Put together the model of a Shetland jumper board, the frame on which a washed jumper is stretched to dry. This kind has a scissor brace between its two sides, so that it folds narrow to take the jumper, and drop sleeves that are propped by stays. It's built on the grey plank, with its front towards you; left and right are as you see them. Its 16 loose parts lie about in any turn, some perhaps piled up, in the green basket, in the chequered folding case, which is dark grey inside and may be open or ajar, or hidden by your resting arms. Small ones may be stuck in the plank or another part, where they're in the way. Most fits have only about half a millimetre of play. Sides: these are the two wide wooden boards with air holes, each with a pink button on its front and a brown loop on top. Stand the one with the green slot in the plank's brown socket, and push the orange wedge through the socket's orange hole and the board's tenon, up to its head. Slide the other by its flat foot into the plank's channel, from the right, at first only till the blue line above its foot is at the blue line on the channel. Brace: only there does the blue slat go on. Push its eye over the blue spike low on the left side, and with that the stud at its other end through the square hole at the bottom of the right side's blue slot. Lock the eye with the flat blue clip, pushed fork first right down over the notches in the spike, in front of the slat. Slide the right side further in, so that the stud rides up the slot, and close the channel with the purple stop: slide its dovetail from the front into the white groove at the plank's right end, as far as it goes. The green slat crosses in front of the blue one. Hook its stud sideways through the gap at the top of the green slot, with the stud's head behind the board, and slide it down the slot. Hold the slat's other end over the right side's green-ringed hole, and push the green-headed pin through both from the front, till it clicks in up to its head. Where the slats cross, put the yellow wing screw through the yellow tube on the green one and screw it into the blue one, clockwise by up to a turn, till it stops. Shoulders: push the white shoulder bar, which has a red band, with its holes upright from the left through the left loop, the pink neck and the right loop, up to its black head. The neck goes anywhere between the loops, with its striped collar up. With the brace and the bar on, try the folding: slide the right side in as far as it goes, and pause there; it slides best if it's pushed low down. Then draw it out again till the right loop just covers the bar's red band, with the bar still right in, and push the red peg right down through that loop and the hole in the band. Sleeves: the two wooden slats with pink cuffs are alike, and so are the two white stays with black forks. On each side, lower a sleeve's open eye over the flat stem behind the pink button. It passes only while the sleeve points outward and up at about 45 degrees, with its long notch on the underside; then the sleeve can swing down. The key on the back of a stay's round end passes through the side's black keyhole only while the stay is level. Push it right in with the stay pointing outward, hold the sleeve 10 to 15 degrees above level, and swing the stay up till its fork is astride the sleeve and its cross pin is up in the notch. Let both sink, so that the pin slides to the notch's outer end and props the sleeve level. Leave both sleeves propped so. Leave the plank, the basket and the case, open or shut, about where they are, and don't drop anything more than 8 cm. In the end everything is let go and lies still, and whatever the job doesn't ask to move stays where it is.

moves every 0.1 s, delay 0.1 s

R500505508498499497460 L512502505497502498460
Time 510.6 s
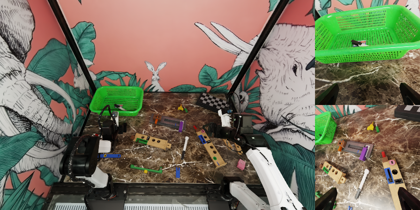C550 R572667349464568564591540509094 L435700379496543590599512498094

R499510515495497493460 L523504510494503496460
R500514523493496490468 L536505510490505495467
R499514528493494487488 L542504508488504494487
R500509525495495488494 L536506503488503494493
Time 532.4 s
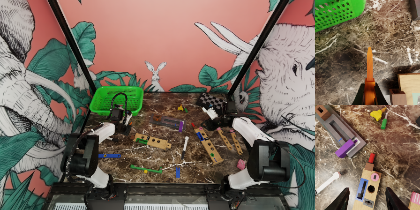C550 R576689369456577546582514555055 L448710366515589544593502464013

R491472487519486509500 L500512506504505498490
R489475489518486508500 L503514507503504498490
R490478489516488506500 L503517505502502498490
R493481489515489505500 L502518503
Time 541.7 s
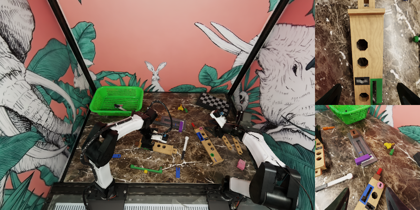C550 R573677360436552557567500575055 L493705341531594488473497404085

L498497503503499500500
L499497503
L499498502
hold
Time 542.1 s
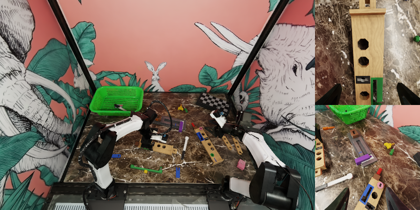C550 R573677360436552557567500575055 L493704342531594491473499404085

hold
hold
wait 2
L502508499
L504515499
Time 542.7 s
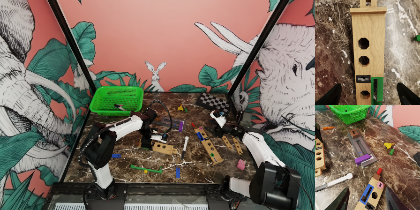C550 R573677360436552557567500575055 L492704342531595491473500404085

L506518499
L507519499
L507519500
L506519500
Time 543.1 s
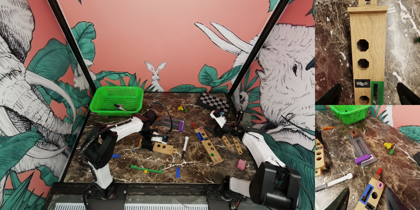C550 R573677360436552557567500575055 L494707341532594493473501404085

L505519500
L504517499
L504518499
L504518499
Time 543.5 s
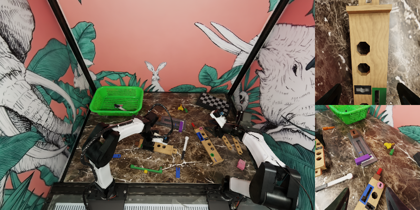C550 R573677360436552557567500575055 L495709341532594493474502404085

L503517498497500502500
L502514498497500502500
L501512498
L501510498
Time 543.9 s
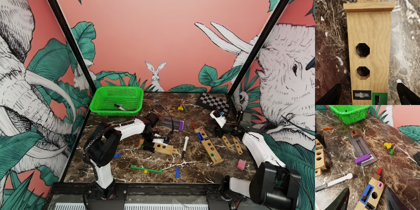C550 R573677360436552557567500575055 L495711341532595492474501403085

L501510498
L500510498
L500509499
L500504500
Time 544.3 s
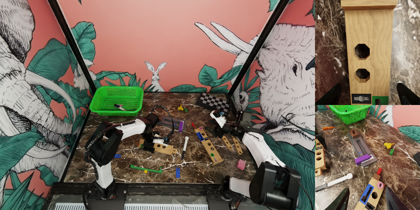C550 R573677360436552557567500575055 L495713341531595491474499403085

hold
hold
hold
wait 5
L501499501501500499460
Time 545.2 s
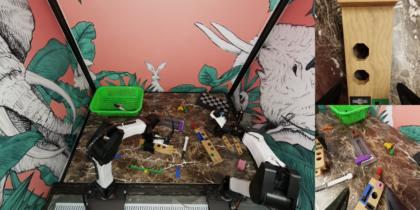C550 R573677360436552557567500575055 L495714341530595490474498403085

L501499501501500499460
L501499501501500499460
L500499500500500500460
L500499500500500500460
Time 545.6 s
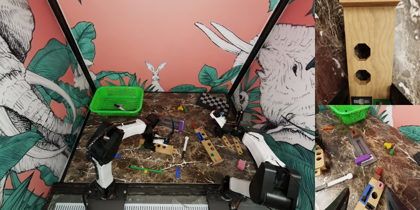C550 R573677360436552557567500575055 L495714341531595491474499403057

L500499500500500500460
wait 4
L500492499
L499484499499499500490
L499480500498497500490
L499478501498495499490
